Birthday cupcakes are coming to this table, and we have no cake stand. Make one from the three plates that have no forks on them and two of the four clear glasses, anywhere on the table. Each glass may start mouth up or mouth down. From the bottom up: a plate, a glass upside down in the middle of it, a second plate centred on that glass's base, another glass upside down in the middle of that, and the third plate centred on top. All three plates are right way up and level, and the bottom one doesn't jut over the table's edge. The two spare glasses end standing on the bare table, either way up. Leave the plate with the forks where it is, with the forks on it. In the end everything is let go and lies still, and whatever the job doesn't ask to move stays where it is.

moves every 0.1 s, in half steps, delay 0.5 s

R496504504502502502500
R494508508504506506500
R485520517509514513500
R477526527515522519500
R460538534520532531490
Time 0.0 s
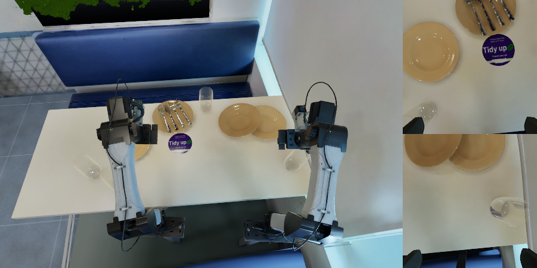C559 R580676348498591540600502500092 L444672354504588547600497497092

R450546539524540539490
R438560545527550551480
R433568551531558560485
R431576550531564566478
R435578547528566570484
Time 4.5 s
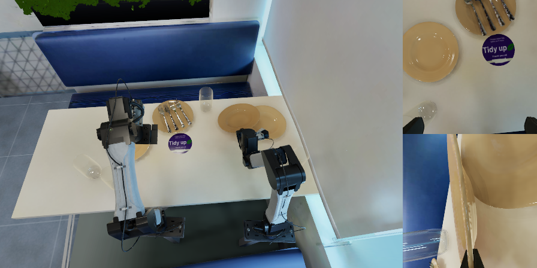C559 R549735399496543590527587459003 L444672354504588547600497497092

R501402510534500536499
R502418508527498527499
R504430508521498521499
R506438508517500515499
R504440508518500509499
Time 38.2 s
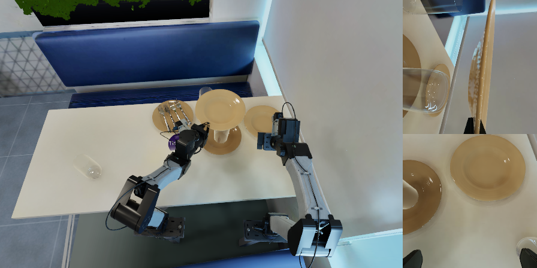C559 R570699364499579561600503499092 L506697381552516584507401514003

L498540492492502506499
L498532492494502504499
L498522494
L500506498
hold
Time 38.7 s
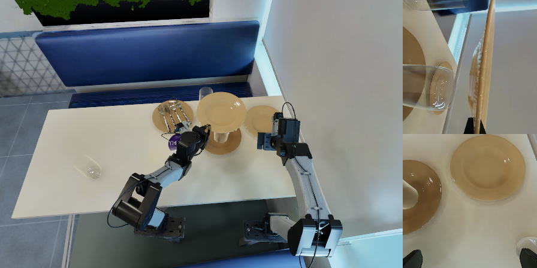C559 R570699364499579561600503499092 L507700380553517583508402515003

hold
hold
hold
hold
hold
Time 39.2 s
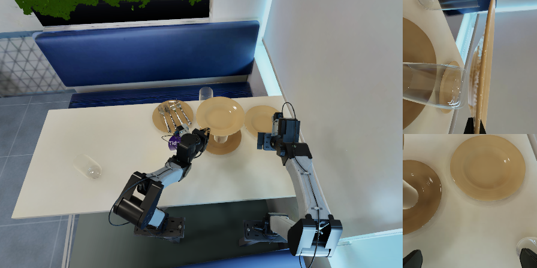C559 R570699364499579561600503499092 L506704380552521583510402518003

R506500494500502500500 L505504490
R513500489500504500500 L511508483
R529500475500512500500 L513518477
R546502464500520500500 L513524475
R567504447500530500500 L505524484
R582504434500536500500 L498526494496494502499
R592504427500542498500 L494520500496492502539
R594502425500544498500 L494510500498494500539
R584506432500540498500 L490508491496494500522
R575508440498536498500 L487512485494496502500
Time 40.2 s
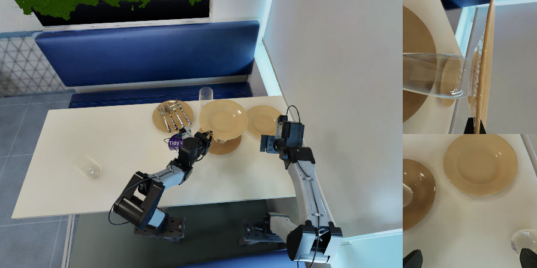C559 R575699358503579561600503491092 L510706375555519581510402516003

R560514457498526498500 L480506469494496502500
R550518469498522498500 L472498456494496502500
R536530494498512500500 L465490442496496500500
R531536516 L459488436496496500500
R523536521 L459494438496494500500
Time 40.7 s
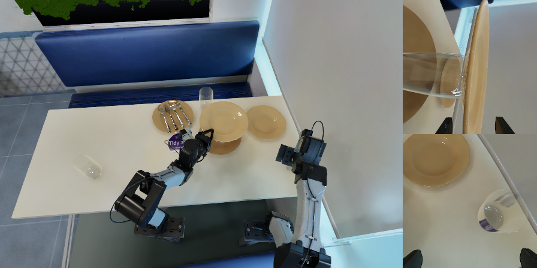C559 R592699345519579559594503465092 L510706375554518582509402515040

R515534517 L463498446496494500500
R507520510 L472506460494494502500
R506510506 L477512473494496502500
R506508504 L487516485494496502500
R506506504 L491522489492496502500
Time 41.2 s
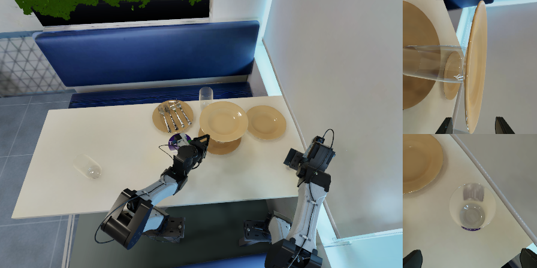C559 R600704341527578556588503454092 L504703366555519582510402516040

R506506504 L490526493492496504500
R506506504 L490524493492496502500
R504506504 L492522494492496502500
R502504502 L492522494492496502500
L492516496494496502500
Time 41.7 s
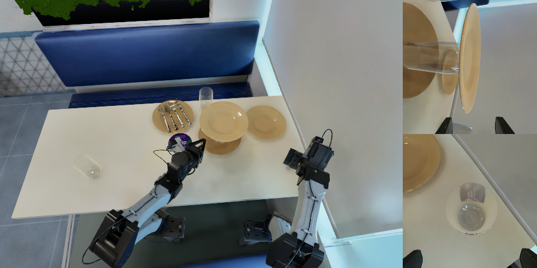C559 R601706343526579556588503453092 L501700360554517582509401514040

L496508498
hold
hold
hold
hold
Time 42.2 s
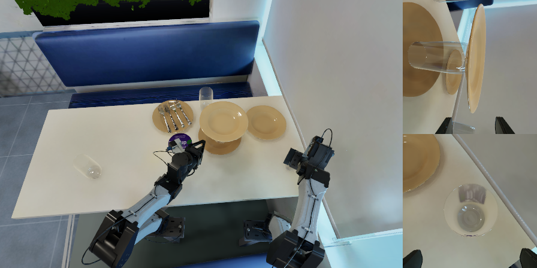C559 R602707343526579555589503454092 L500702359553520582510402518040

hold
hold
R502508506
R505516510
R513540521
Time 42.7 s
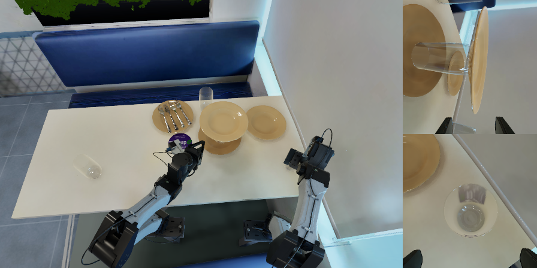C559 R602707343526579555589503454092 L499703359552520583509402518040

R516556531
R520568535
R520572537
R518562533
R515554529
R511538521
R507526514
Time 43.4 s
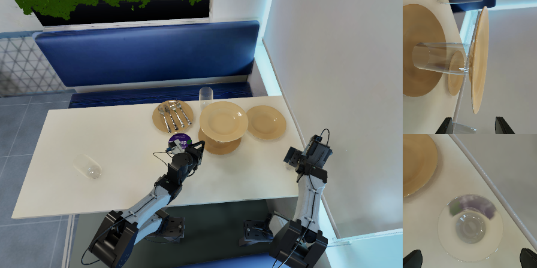C559 R605715349527578556589503454092 L500703359552521583510402518040

R502514506498500500460
R500506502498500500460
R500502500498500500460
R500502500498500500460
R500502500498500500460
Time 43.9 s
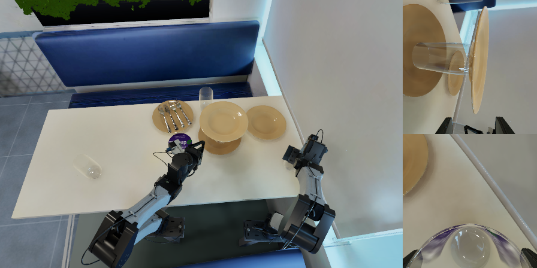C559 R609725356526579555589503454092 L500703359552521583510402518040

R500494500
R500484500
R500454500 L504492502502504498500
R500424502 L506484502502506498500
R499398510508500498490 L516462507504514496506
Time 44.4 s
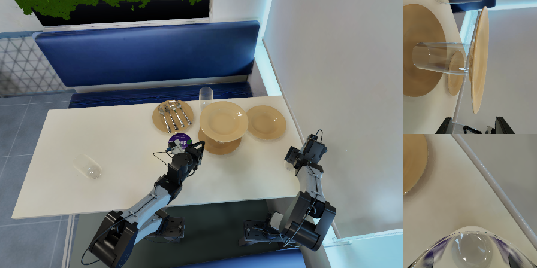C559 R609726356526579556589503454071 L499703359552521583510402518040

R503374524520502499490 L525440511508522492506
R486370531532502510490 L539396522515534487524
R470382532539504522490 L549374525517542485522
R444388531546506540490 L559364525517552485534
R426386532553508553490 L565362521519558485524
R412374533559508565490 L561374517517556487512
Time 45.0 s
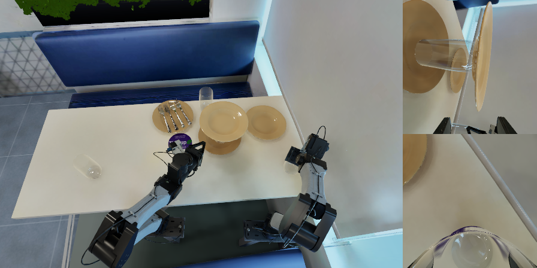C559 R607719354522584549589503454071 L501702359556521580510402519046

R400364533562506573490 L558388511515554489500
R394360533562504581490 L552412509513546491500
R390358530560500585490 L548426510510538493500
R383368524553496591490 L551450513506526494500
R379380516547492595490 L557464517506516496500
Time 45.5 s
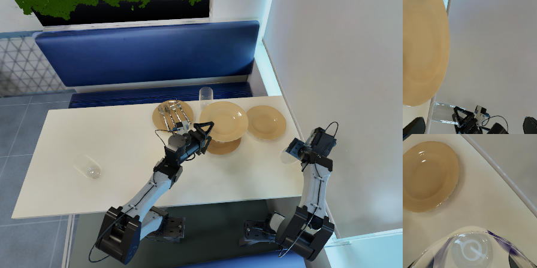C559 R598705357507575566582533454071 L511677365577507564502400508091

R383400508537488592490 L549476517504508496500
R390412504529486588490 L539480514504504496500
R402428501522486579490 L519476515
R414440500516488571490 L509474516504498496500
R432452498511490559490 L505474514504498496500
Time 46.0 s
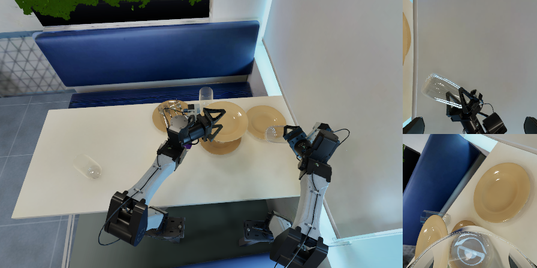C559 R582681365482540590554581475071 L521666368588501547500400504092

R446456497509494549490 L503478514
R464464496508498536490 L503480512
R476468495507500526490 L503480512
R488472493505502516490 L501484510
R492474492505502510490 L502490506
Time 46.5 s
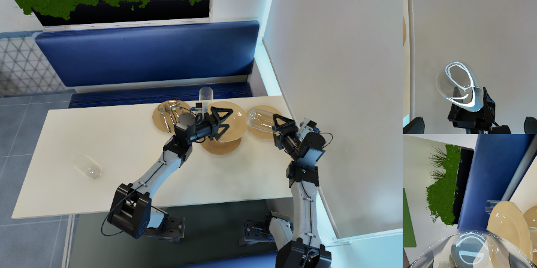C559 R564669368462510592515599496071 L525666368590501544500400504092

R494474492506502506490 L500496504
R494474492508500504490
R492472492508500502490
R492472492508500502490
R494476492508500500490
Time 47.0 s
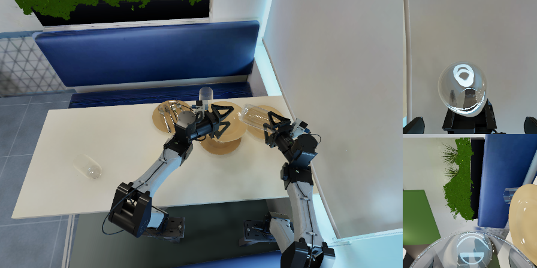C559 R559667369460503592500600496071 L526664369590500544499400503092

R498480494
R500488498
R500494500
R500496500
R500496500
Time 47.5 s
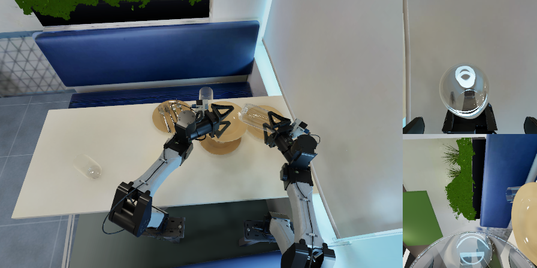C559 R559666368460501592498600498071 L526664370590500544498400502092

R500496500
R498496500
hold
hold
R502496500
R502496500
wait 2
L512500503
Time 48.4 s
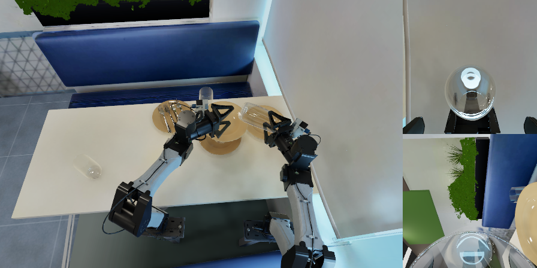C559 R558665368460500592498600500071 L526664370590500544498400502092

L522502505
L545504512500502498500
L565506513
L569506516
L561506515
L551498515498498498500
R498496500 L547496514
L539498512
L532502508
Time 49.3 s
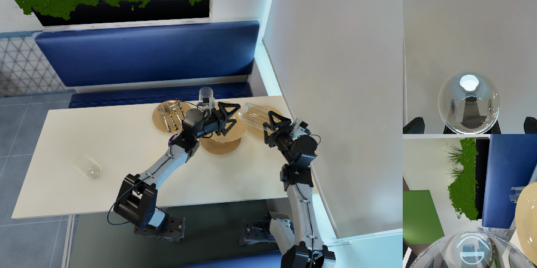C559 R558665368460500592498600500071 L535665372591499542498400502092

L518502503498500500460
L510502501498500500460
L506500498498500500460
L506500498498500500460
L506500498498500500460
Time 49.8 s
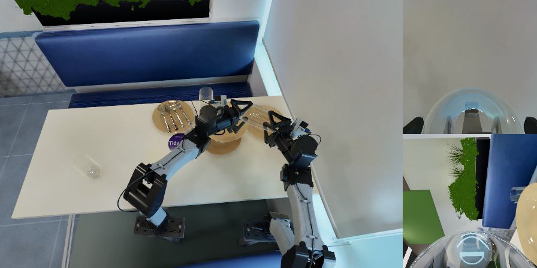C559 R558664368460499592498600500071 L544664375590498543497400502092

R500502500498500500522 L506500498
R500504500498500500522 L506500498
R500504500498500500519 L504502498
R500514502 L500494498
R500512502 L498492498
